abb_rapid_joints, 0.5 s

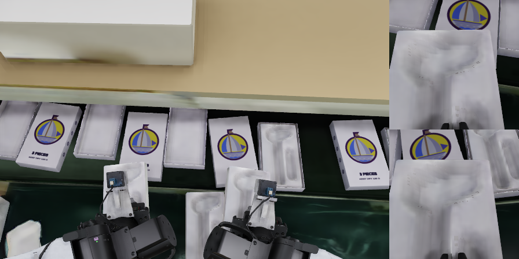R joints 72 67 40 -45 44 71, 182 -105 131, 73 -1 -68, -8 -99 -8, 10. L joints -65 59 35 -50 -45 -68, 187 163 126, 72 12 -68, 17 -99 1, 10. Camera -23 2 857, 48 3 -88, 5 -100 -1
T_ROB_R: MoveAbsJ [71.6,67.3,40.1,-44.8,44.4,70.8], vmax, fine, tool0;
T_ROB_R: g_MoveTo 9.7;
T_ROB_L: MoveAbsJ [-65.1,58.6,34.5,-49.6,-44.8,-68.3], vmax, fine, tool0;
T_ROB_L: g_MoveTo 9.6;

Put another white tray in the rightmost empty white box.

T_ROB_R: MoveAbsJ [60.9,81.0,55.1,-36.7,35.4,57.2], vmax, fine, tool0;
T_ROB_R: g_MoveTo 6.6;
T_ROB_L: MoveAbsJ [-34.5,57.5,40.6,-40.6,-28.1,-24.3], vmax, fine, tool0;
T_ROB_L: g_MoveTo 7.0;
